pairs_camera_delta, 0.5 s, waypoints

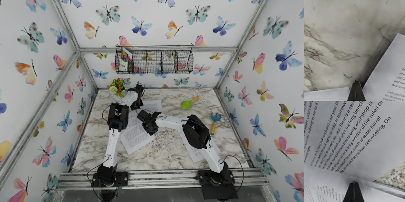R -25 213 934, -15 43 89, 60 76 -26, 3. L -131 61 1060, -11 47 88, 92 -28 27, 0. Camera 873, 0 -63 -77

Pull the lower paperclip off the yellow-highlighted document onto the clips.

R: position x=-9 y=-6 z=-7 rotation rx=+1.0 ry=-2.0 rz=+1.5 | L: position x=+3 y=+16 z=-5 rotation rx=+0.4 ry=+0.0 rz=-0.4
